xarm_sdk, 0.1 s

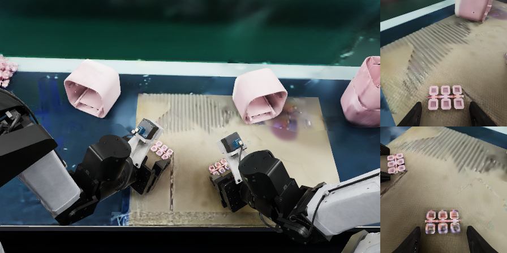R 228 -109 14, 65 40 -65, 52 -85 1, 62. L 270 43 13, 65 -57 -51, -66 -75 0, 62. Camera -111 8 733, 53 -5 -84, -1 -100 5
right.set_servo_cartesian([228.2, -109.0, 14.2, 179.3, -49.8, 32.1])
right.set_gripper_position(555)
left.set_servo_cartesian([269.7, 43.4, 13.1, -179.5, -59.2, -41.9])
left.set_gripper_position(553)

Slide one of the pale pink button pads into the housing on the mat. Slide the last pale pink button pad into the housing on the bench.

right.set_servo_cartesian([230.2, -106.6, 13.2, 179.1, -49.2, 32.8])
right.set_gripper_position(510)
left.set_servo_cartesian([271.5, 41.3, 13.3, -179.5, -59.2, -41.9])
left.set_gripper_position(513)
